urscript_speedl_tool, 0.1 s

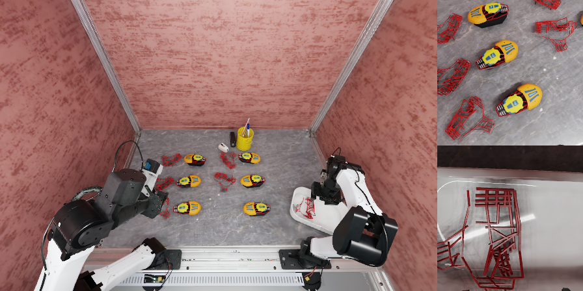R 451 778 323, 5 100 -4, 94 -6 -35, 56. L -184 539 248, 24 74 63, 93 0 -36, 51. Camera 888, 1 77 63, 100 -1 0

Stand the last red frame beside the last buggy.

speedl(in_tool([0.000, 0.000, 0.000, 0.00, 0.00, 0.00]), a=5) # right
rq_move(104) # right
speedl(in_tool([0.000, 0.000, -0.006, -0.03, 0.05, 0.01]), a=5) # left
rq_move(113) # left
